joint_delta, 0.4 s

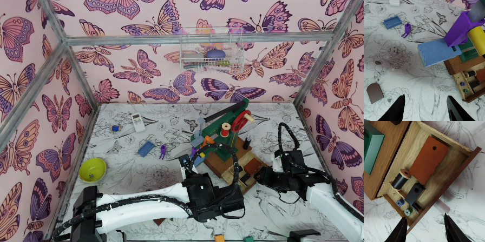R joints 5 63 32 -31 -14 27, 248 -235 81, 43 29 -85, -22 -89 -41, 47. L joints -79 91 82 -76 -45 -97, 178 44 219, 70 9 -71, 30 -94 17, 57. Camera -108 70 880, 64 1 -77, 0 -100 -2

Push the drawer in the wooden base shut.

R446456466515447351501 L583380343562654526501
